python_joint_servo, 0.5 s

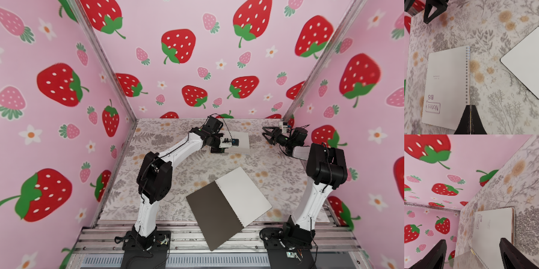R joints -18 126 72 36 -62 58, 534 -326 117, 71 69 -15, 9 -30 -95, 65. L joints -36 120 103 -37 25 63, 396 -67 150, 20 -65 -73, -91 15 -38, 2. Camera -51 64 799, 64 0 -77, -1 -100 0
right.servo_j([-0.313, 2.195, 1.251, 0.632, -1.075, 1.005])
right.gripper.move(0.065)
left.servo_j([-0.622, 2.096, 1.803, -0.640, 0.429, 1.095])
left.gripper.move(0.002)

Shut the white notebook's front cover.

right.gripper.move(0.066)
left.servo_j([-0.744, 2.098, 1.912, -0.693, 0.089, 0.444])
left.gripper.move(0.000)
